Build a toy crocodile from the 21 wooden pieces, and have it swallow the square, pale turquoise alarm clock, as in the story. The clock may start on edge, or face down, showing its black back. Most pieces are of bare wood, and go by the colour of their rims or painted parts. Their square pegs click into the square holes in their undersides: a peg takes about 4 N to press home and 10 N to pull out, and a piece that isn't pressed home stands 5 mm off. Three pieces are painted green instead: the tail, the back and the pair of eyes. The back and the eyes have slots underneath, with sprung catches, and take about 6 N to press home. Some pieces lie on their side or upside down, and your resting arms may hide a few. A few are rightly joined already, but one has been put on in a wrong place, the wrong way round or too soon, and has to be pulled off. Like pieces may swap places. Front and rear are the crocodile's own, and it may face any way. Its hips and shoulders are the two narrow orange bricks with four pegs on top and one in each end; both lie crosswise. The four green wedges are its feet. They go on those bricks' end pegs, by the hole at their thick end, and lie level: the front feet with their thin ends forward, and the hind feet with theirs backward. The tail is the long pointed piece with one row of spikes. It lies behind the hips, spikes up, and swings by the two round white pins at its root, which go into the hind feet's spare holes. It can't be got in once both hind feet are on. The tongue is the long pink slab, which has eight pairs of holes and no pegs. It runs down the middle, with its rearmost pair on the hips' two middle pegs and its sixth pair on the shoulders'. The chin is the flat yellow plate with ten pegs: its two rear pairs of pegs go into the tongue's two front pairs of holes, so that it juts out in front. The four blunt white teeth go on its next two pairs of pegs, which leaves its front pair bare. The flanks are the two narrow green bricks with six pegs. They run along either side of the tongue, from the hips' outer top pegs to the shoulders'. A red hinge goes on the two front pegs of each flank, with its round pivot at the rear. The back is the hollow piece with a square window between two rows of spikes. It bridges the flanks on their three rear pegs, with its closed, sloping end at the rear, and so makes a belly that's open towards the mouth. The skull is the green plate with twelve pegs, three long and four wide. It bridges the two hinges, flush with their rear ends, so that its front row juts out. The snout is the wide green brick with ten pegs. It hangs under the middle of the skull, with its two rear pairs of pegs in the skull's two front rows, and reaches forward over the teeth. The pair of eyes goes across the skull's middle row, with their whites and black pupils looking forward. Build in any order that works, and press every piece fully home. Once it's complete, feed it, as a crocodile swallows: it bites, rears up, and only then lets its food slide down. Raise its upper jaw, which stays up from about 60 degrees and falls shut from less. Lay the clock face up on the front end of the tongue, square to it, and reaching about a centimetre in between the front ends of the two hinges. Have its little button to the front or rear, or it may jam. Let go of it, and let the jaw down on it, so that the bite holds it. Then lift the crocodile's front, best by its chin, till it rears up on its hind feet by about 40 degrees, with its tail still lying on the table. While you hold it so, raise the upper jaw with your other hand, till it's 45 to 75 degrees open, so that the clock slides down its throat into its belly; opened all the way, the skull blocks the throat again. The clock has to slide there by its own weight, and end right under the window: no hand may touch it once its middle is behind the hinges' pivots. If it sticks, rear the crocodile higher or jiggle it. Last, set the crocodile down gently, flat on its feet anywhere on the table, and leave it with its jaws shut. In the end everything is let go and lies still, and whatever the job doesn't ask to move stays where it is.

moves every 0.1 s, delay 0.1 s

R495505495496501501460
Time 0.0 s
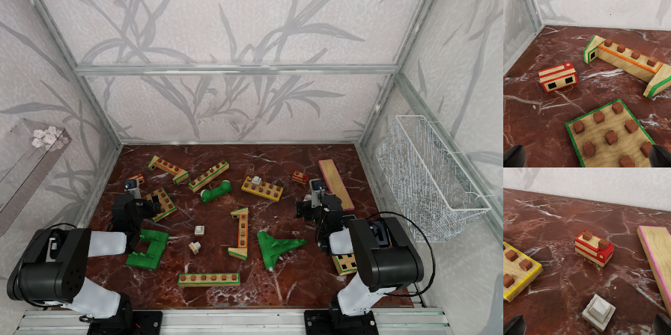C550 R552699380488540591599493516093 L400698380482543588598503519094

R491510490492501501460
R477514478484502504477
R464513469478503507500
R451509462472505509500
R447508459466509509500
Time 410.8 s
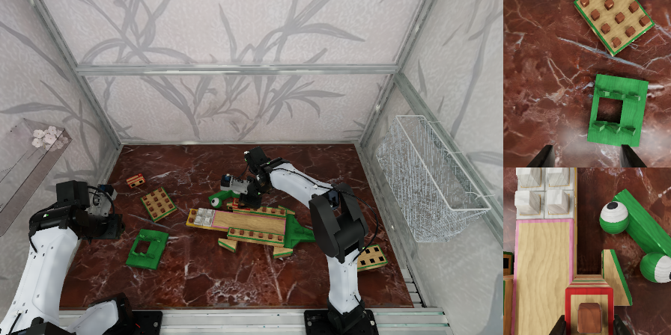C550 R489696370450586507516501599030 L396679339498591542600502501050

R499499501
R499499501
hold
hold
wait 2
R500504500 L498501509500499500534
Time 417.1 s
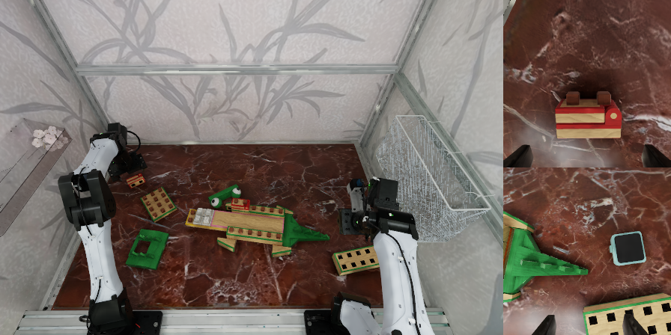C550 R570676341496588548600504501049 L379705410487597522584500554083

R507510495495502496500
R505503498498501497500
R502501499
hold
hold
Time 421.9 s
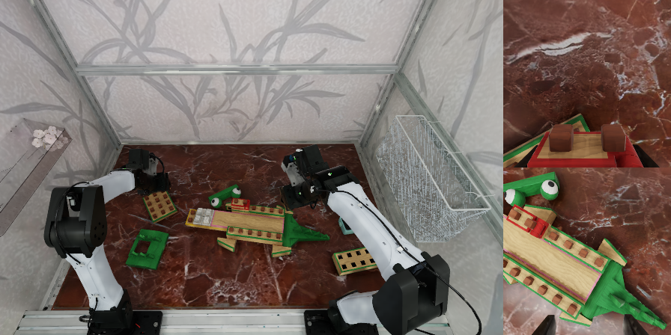C550 R527669357473588539592512536049 L411708398509586550598485509063

R433482526500484508500 L563437505544536501490
R437484525500486507500 L563435503545536501490
R440485522499487506500 L563434501546536500490
R453496516499490504500 L563433499547535500490
R464505513498493502500 L564432496548534500490
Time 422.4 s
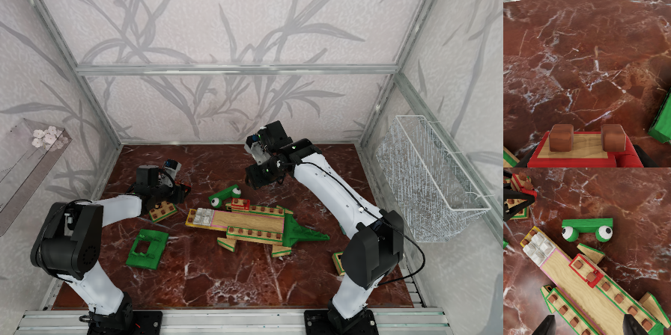C550 R500661370457584533582521554049 L435700392536564568592488462063

R479513506498496500500 L565431493549533500490
R487514505 L566429490550532499490
R493510502 L567430488550531498490
R495506503 L568435484549530497490
R496505503 L566445482544526497490
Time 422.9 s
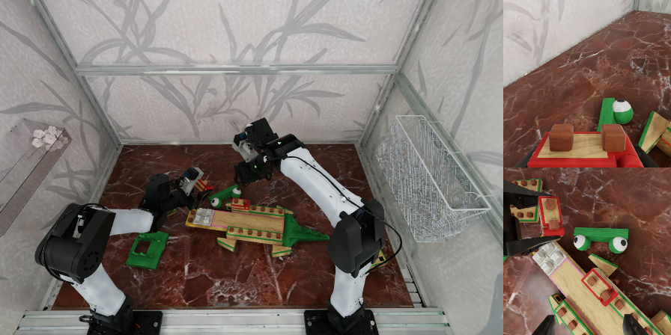C550 R491663373454584529578523558049 L461687385568530567566515426063

R496506502 L564451480540523497490
R496506502 L554455482534518497490
R496506502 L545458487529514497490
R497506501 L531458494524509496490
R498506501 L522460499520506495490
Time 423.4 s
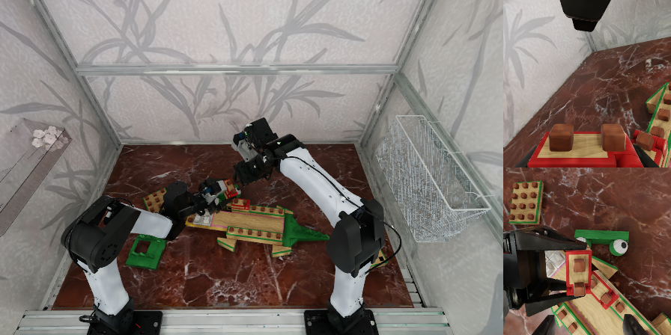C550 R491663374453583530578523558049 L484681377585511552545539420063

R500505500 L512466501516503495490
R500503500 L508471503512502496490
R501502499 L505474503510501496490
L505474503509501497490
L505475503509501497490
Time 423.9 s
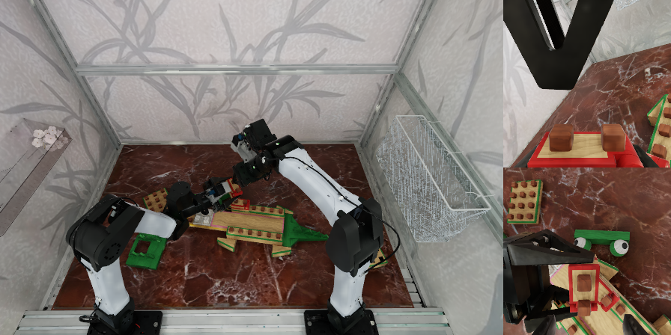C550 R490664374454584529578523558049 L487678376586506550543545421063

L505475503509501497490
L504477502508501497490
L502483500506501497490
L500490499503500498490
L500493499
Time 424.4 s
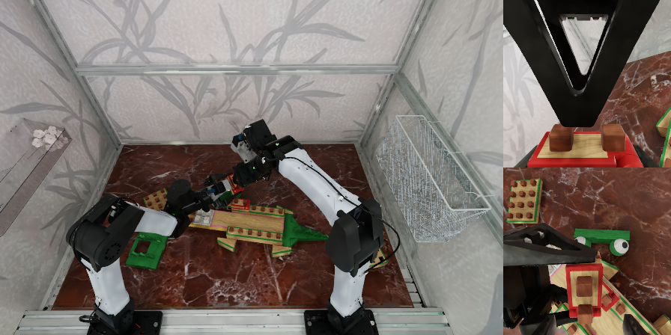C550 R490664374454584529578523558049 L488674377587501550543549424063

L500495500
L499496500
L499496500
L499497500
L499497500
hold
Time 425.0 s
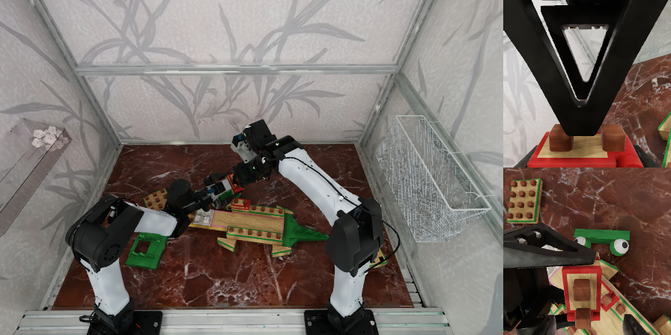C550 R490664374454584529578523558049 L488672377587499550543550425063

hold
L499502501
L500502501
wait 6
R498502501
R496505501
R492511503
R488515504
R489514505
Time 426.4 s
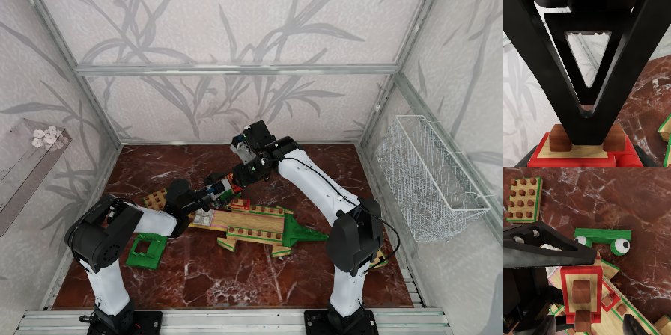C550 R490665374454584529578523559049 L488672377587499550543550425063

R489515507
R490516509500501500500
R491516509
R492515507
R493514506
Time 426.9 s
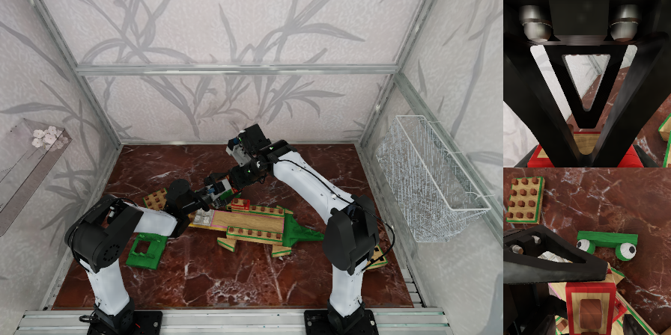C550 R487669374453583528577523560049 L488672377587499550543550425063

R492512506
R492513507
R493513507
R495513506
R496511506
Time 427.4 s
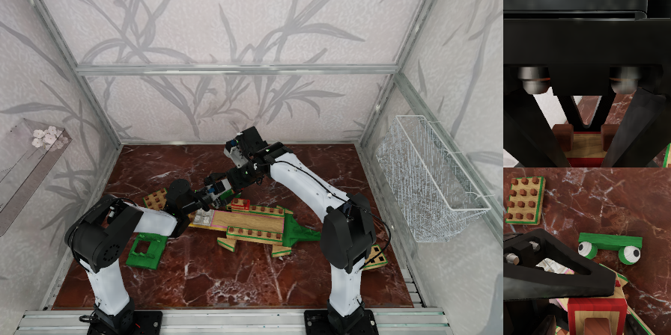C550 R484671375452583528576523561049 L488672377587499550543550425063

R497509505
R498508505500501500460
R498508505500501500460
R497507503499501500469
R495506502499500500471
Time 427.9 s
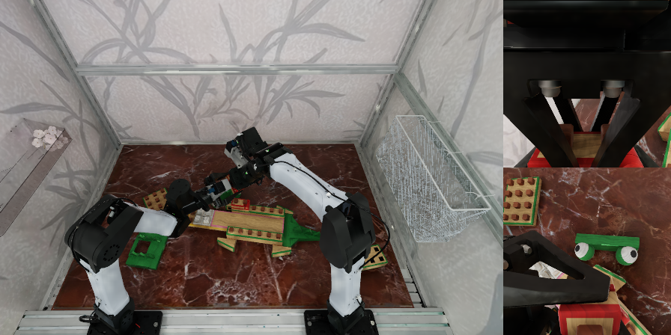C550 R485672376453583529577523560030 L488672377587499549543550425063

R495506502499500500471
R495506502499500500471
R496505502
R496503501 L500497499
R497501501 L500495499
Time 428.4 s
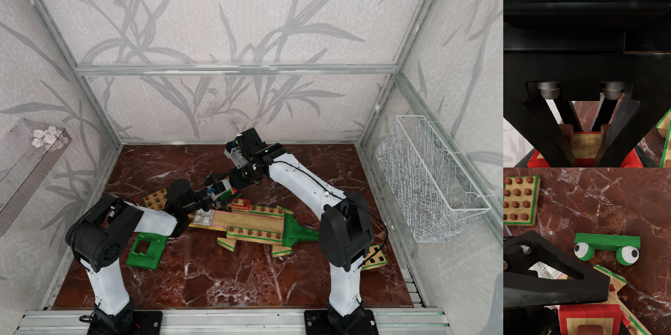C550 R485674376453584528577523559030 L488673377587501550543549424063

R497500500 L500495498
R497500500 L501495498
R497500500 L501494498
R498500500 L501495498
R498500500 L501495498
R498500500 L501495498
R498500500 L501495498
R498499500 L501494499
L501494499
R498499501 L501494499
L501494499502501499517
L501494499502501499517
L501495499502501499515
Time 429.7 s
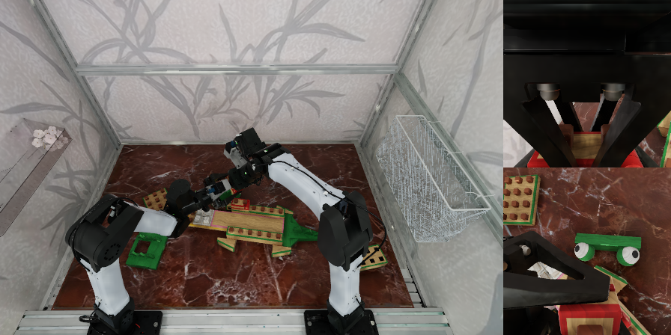C550 R483674376453584528577523560031 L488673377587499550544549425070

R505495501 L497503502
R509489503502502501490 L495510505496499503500
R509489503502502501490 L496512505495499503500
R508489503 L493512501495499503500
R506489501 L489511499495499503500
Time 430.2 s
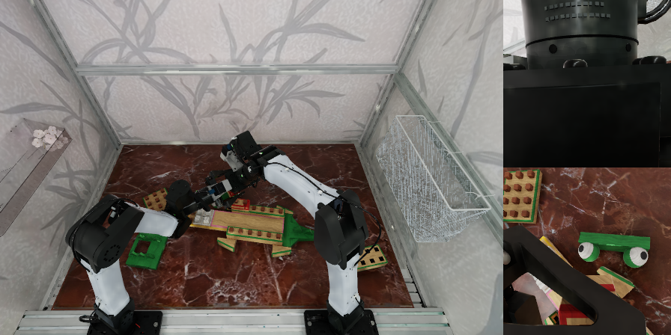C550 R482677376453584526576524560031 L489669375587495548544552426078

R504490499 L483510495496499503500
R502493498 L481511491497500502500
R501498498 L482514489496500503500
R501502498 L488514491496500502500
R501504499 L490511492497500502500
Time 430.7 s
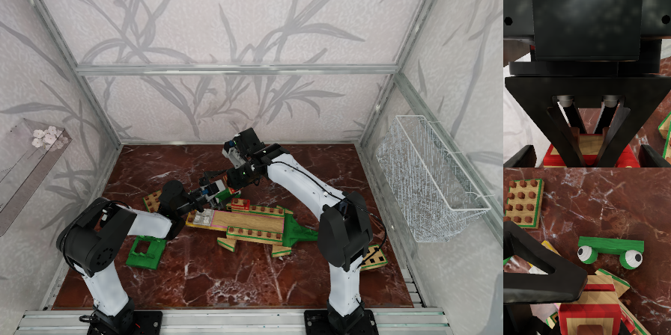C550 R483673376452583529577523560031 L484670374587497549544551426078

R501504499 L490510492
R501504499 L488511493
R500504499 L488510493
R500504499 L489510493
R500503500 L489509492
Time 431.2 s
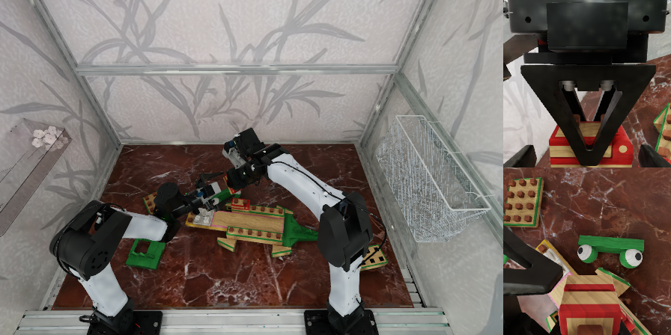C550 R483673376452583529577523560031 L481670373587498549543550425078

R500503500 L492509494
R500503499 L494508495
R500503500 L496508497
R500503500 L496508497
R500503500 L496508497
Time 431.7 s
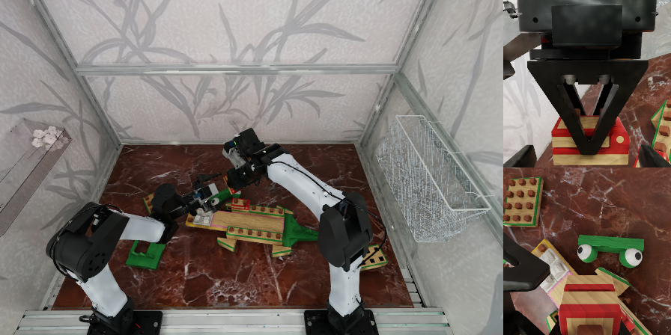C550 R483673376452583529577523560031 L480670372587498549543550425078

R500503500 L496508497
L497507498
L498504499
hold
hold
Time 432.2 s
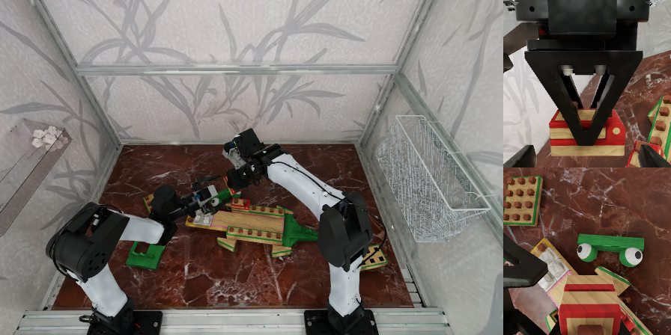C550 R483674376453583528577523560031 L479672371587500549543549424078

L497502498
L495503496
R501504496499498498490 L483506492496498502500
R502507491499497495490 L474507488492495503500
R503513482499492490490 L463508485486490504500
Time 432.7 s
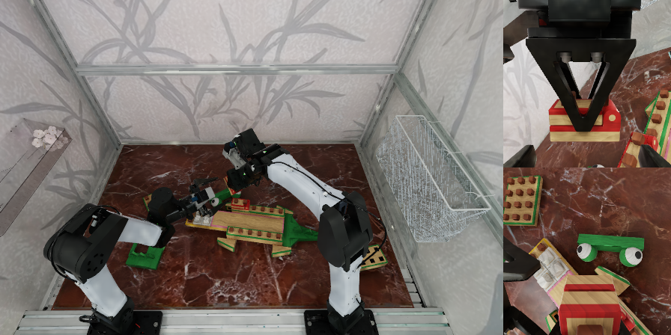C550 R483674376453584528577523560031 L475673369586501551544548424078

R505518474498487486490 L459513484481486505500
R504518469498482483490 L458519485476483506500
R504518469498480482490 L458525487473481506500
R505517471498479481490 L460529489470480506500
R505516474498479481490 L460532488469479507500
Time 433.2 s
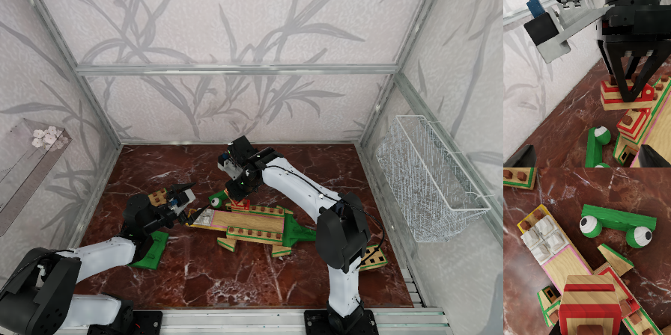C550 R484678368461590521571514569031 L461670363578509562553542426078

R504513477498478482490 L461533487468479506500
R504511477498477483490 L461533486468478506500
R504510477498477483490 L461531486469478505500
R505511476497477483490 L462526487470478505500
R505511475497477483490 L462519488472478504500
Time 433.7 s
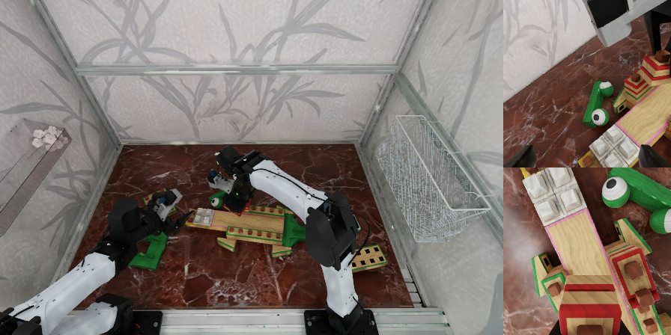C550 R485685359478597510551503586031 L445675357558534574571524434078

R506512475496477483490 L463514487474478504500
R505513474496476484490 L463514485474478504500
R503515473496476485490 L463514483474478504500
R503520479496481488490 L462513482474478503500
R504524485497487491490 L462512481475479503500
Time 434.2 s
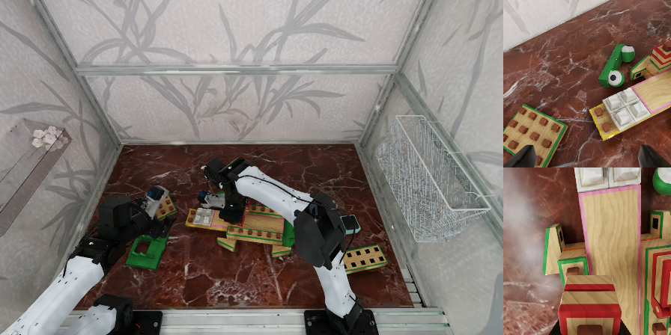C550 R484691350493600503526499597031 L433677354537555575585512449078

R506520491497493493490 L461510480475479502500
R506514494497496495490 L462509479475479502500
R503506497498497497490 L462509478475480501500
R502504497499498498490 L462511476474480501500
R503503496498498498490 L460510477476480501500
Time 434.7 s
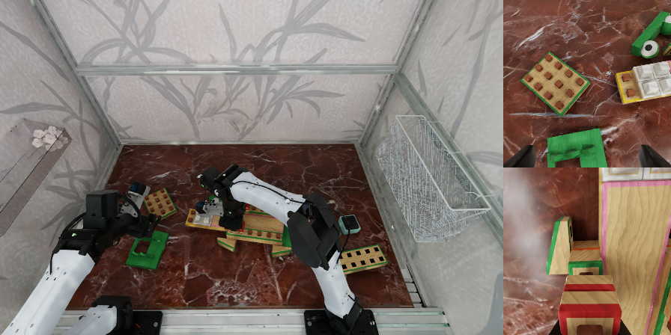C550 R484695348498600502518499598031 L419677350520571567595504468078

R503503495498498497490 L459506479478481501500
R504503496498498497490 L454506476478482501500
R503503496498499498490 L451506473477483501500
R503502497 L467507477481490501500
R502500498 L487506482487497500500
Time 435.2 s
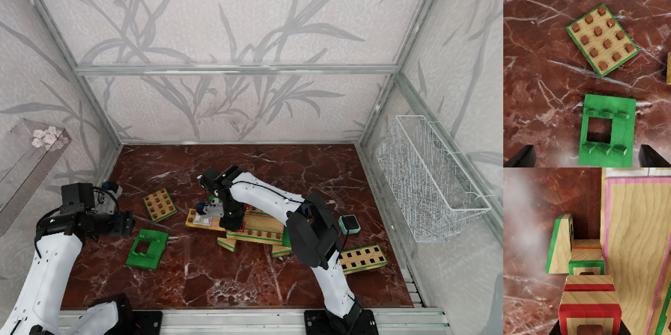C550 R485696348499600501517499599031 L398679344501586550600499499078

R501500498 L501504488491502500500
L502501491494502500500
L502500494495502501500
L502499495496502501500
L501499497497502501500
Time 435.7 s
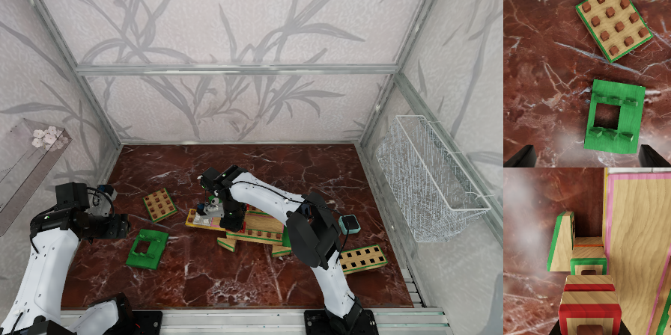C550 R485696347500600500517500599031 L397680341501590544600499501078

L501500498
hold
hold
hold
hold
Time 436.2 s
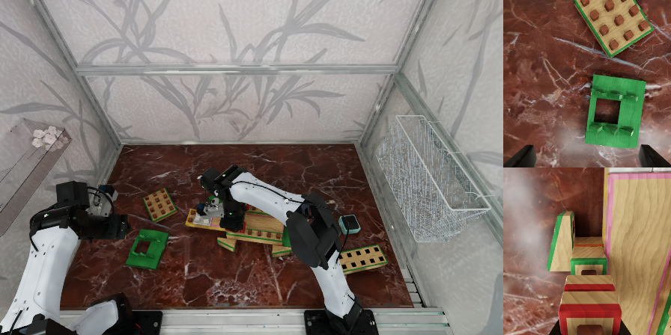C550 R485696347500600500517500599031 L397680340501591542600500499078

hold
R499503500
R499506500
R498508501500500502490
R496508503500500503490
R495506503500500503490
R495509502500499504490
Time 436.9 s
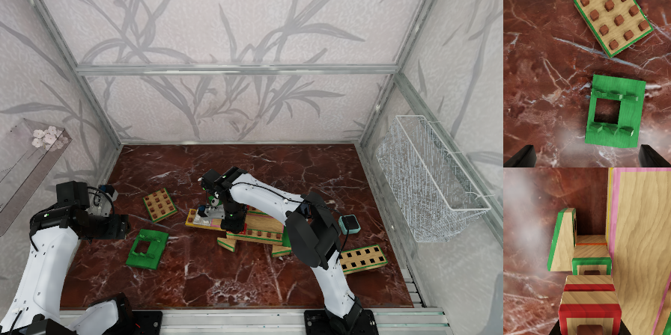C550 R486698347501600499517501599031 L397680340501591542600500499078

R494511502500499504490
R494512502499499504490
R494511502499499503490
R494511502
R494511502
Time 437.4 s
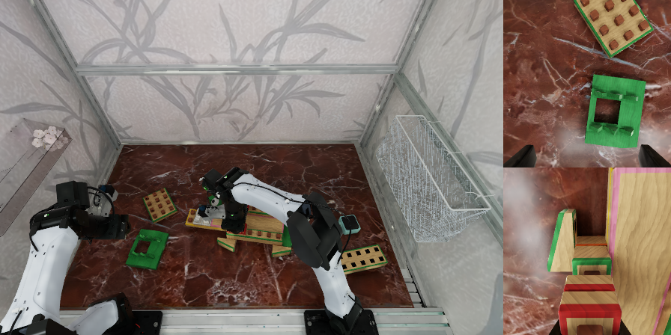C550 R486698347499600499516501599031 L397680340501591542600500499078

R494511502
R494511502
R494511502
R494511502
R494511502
R494511502
R494511502
R494511502
R494511502
R494511502
R492513502
R490515502500499503490
R490516502500499503490
R490516502500499503490
R491516503500499503490
R491516503
R491516503
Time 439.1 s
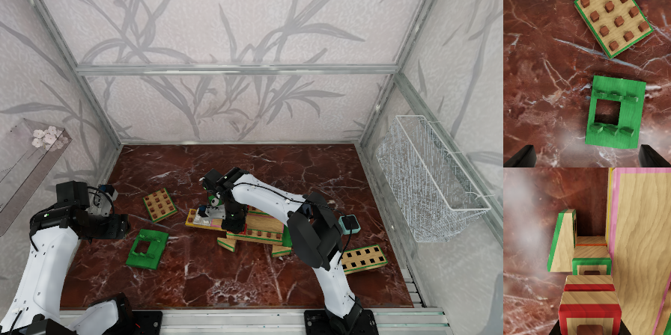C550 R486698347499600500516500599031 L397680340500591542600500499078

R491516503
R491516503
R491516503
R491516503
R491516503
R491516503
R491516503
R491516503
R491516503
R490517504500499503490
R489518504500499504490
R489518504500499504490
R489518504500499504490
R489518504500499503490
R489518504499499503490
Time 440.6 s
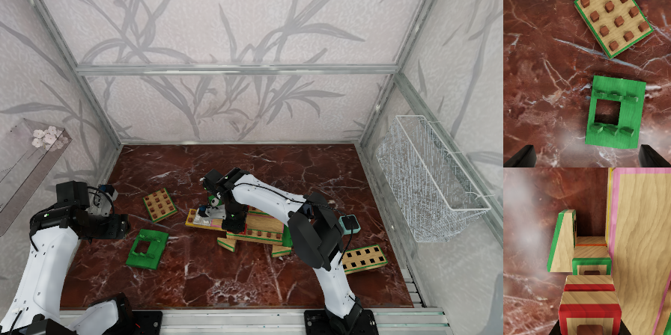C550 R486698347499600500516500599031 L397680340500591542600500499078

R489518504499499503490
R489518504499499503490
R489518504499499503490
R489518504500499503490
R489518504499499503490
R489518504499499503490
R489518504500499503490
R489518504499499503490
R489518504499499503490
R500500500500500500490
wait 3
R499499501
R499496501
R496496503500499499490
R494496504501498498490
R493496505
R495496503
R498496502
R498496502
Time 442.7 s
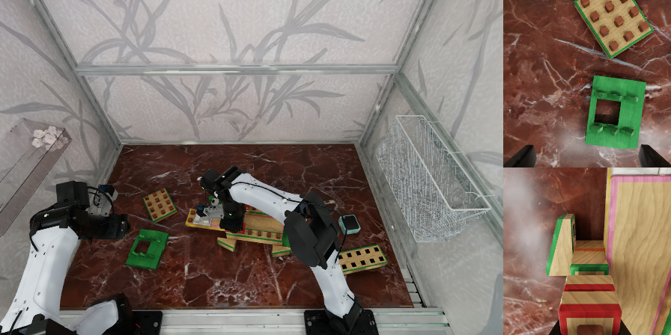C550 R485698347500600500516501599031 L397680340500591542600500499078

R498496502
R498496502
R499497502
hold
hold
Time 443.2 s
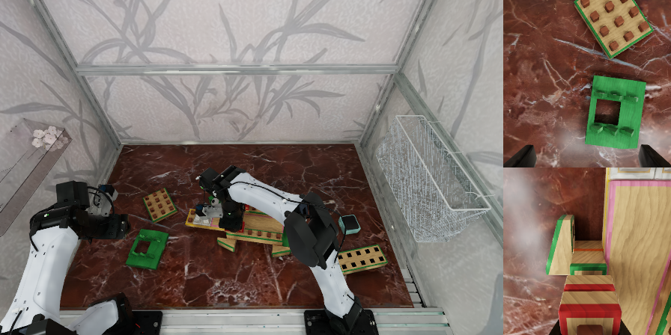C550 R484697348500600501514499599031 L397680340500591542600500499078

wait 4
R501500500
R502501499499501499490
R502501499
R502501499
hold
hold
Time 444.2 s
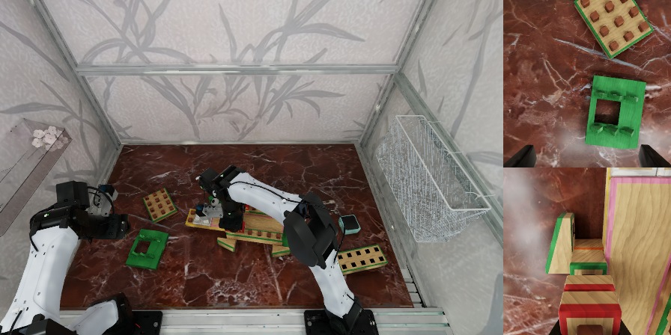C550 R485697348501600500514500599031 L397680340500591542600500499078

hold
R501501500
R500503500
R500504500
R500505499
R500507499
R500508500
R501508500
R501507499
R501507499
R501506498
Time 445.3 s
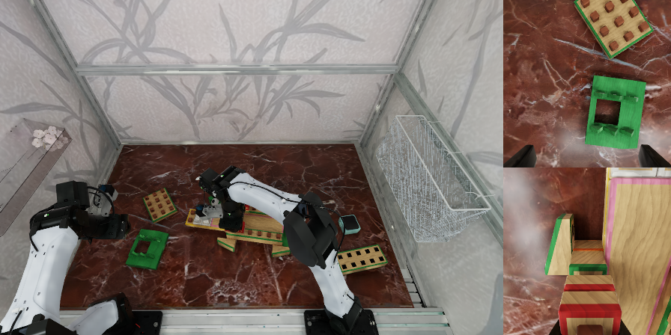C550 R485697348501600500514499599031 L397680340500591542600500499078

R502506499
R501505499
R501505499
R501505498
R501505499
R501505499
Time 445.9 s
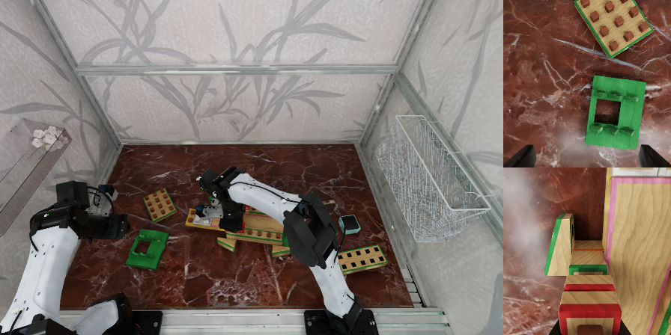C550 R485698348501600501514499599031 L397680340500591542600500499078

R501505499
R501505499
R501505499
R501505499
R501505499
R502502499
R502499500
R502499500
R502499499
R501501499
R501503499
R501503499
R500503498
R500503498
R500503497
R502503498
R503503498
R504503500
R505503501
R504503501
R503503501
R502503501
R501503501
R500503499
R499503498
R499503497
R500503497
R502503498
R503503498
R503503499
R502503500
R502505500
R502508499
R502508499
R501508499
R501507499
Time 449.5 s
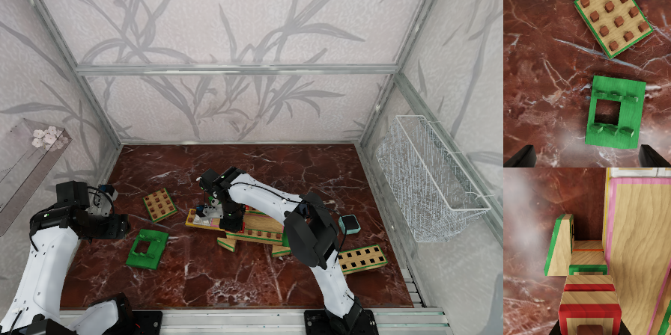C550 R485698348500600501514499599031 L397680340500591542600500499078

R501507499
R502508499
R501507499
R501507499
R502508499
R501508499
R501508499
R502507499
R502507499
R501507499
R501504499500500499490
R501500500
R502499501
R503498501
R503498500
R502498500
R502498500
R502498500
R502498500
R502498500
R502498500
R502498500
R501498500
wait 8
R500500500
R500502500
R500504500
R500506500499501500490
R500506500
R500505500
R500505500
R500505500
R500505500
R500505500
R500505499
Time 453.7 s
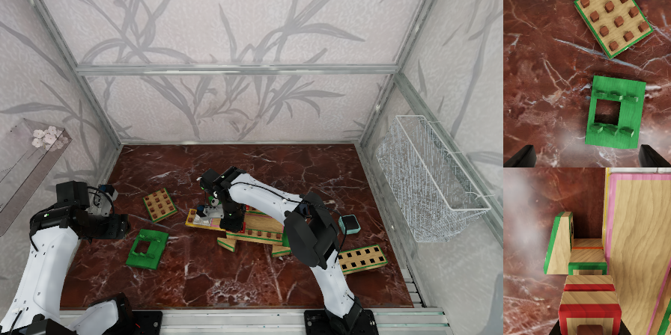C550 R485698348501600501515499599031 L397680340501591542600500499078

R500505499
R500504500
hold
hold
hold
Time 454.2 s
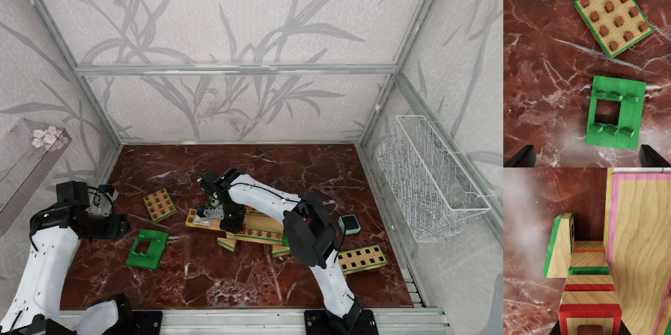C550 R485699347501600500515500599031 L397680340501591542600500499078

R503508498499500498490
R505516496497500497490
R509529492494500494490
R513541488492500491490
R513539488492500490490
R512536488492499491490
R512536488492499491490
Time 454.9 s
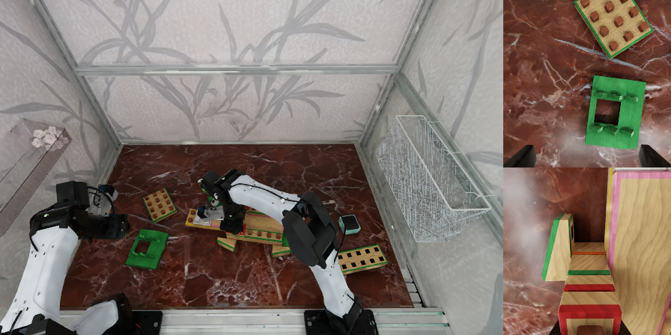C550 R485700347501600499516501599031 L397680340501591542600500499078

R512536488492499491490
R507517492495500494490
R502499497499500498490
R501494499499500499490
R499489500500500500490
R499489500
R500490499
R500490499
R500490499
R500490499
R500490499
R500490499
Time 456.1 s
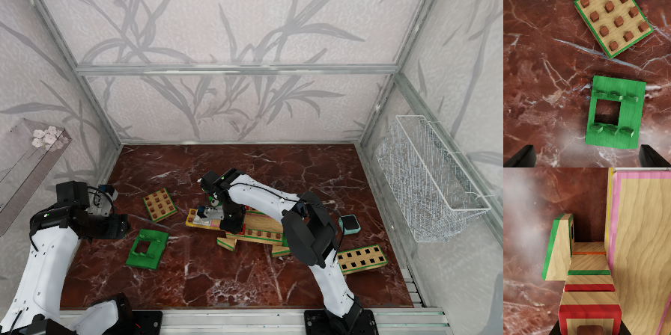C550 R485700348501600499516501599031 L397680340501591542600500499078

R500490499
R500491500
R500492500
R499494501
R499495501
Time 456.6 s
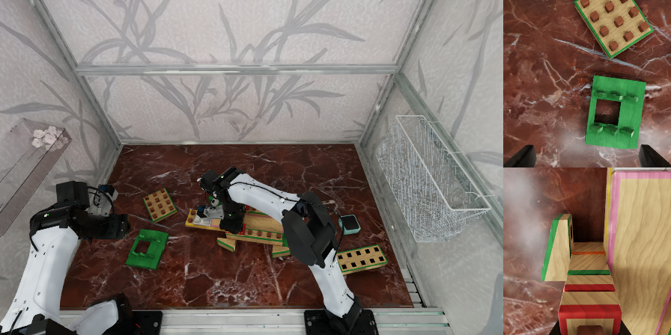C550 R485699347501600498516502599031 L397680340501591542600500499078

R499495501
R499496501
R499496501
R500496501
R500496502
R500496502
R500496501
R499496501
R500496501
R500497501
R500497502
R500497501
hold
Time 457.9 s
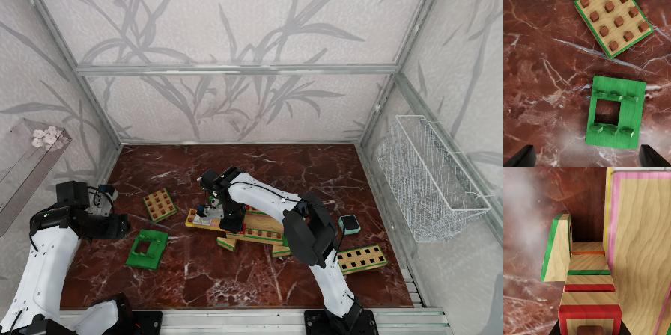C550 R485698347501600498516502599031 L397680340501591542600500499078

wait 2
R500503501 L497496493499497500500
R500506500 L495493486499495499500
R500506500500500500520 L489484476500489500500
R500506500500500500520 L485474470502483500500
R500506500500500500518 L488477476502486500500
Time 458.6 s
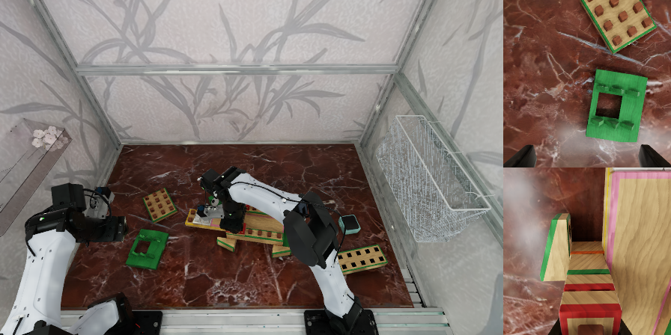C550 R486698347501600500516500599040 L395678336499591542600499504078

R498506498 L487478475502483501500
R497508497495500499500 L486481473501480500500
R499508496494500498500 L482478469502476501500
R499506495494500498500 L481474468503474502500
R498503495494500498500 L482475467503474502500
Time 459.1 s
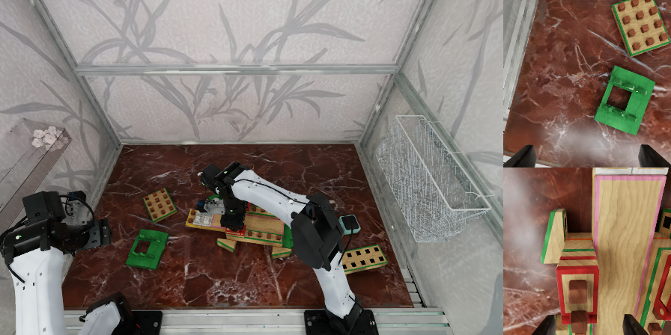C550 R486691348500600504516496599049 L390668328488588547596500526078

R497498496494500499500 L482476467502474501500
R480498497497500504538 L483478469502475501500
R466505496499500508538 L484478473502477502500
R459512494499501509520 L486482477501481502500
R450518492499501512500 L485480475501482502500
